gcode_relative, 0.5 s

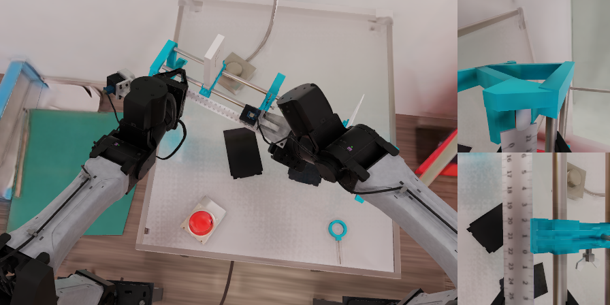R 336 -39 193, 46 27 -85, 86 -39 34, 41. L 434 171 207, 87 -19 -45, 41 -21 89, 32. Camera 48 52 900, 32 1 -95, 6 -100 1

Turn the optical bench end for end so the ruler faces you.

T1 G91 G1 X19.8 Y-41.9 Z-33.6 A0.3 B-2.4 C15.2 S0.0
T2 G91 G1 X-46.8 Y-37.7 Z-45.8 A-3.0 B1.2 C12.0 S30.0
